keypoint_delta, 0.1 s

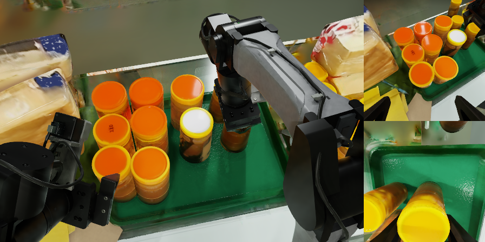R 120 605 388, 19 98 9, 19 5 -98, 59. L -148 486 211, 22 66 71, 95 0 -30, 92. Camera 728, 0 85 53, 100 0 0

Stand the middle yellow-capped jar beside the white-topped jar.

R490499497501499489493501523 L500500500504500499495500501
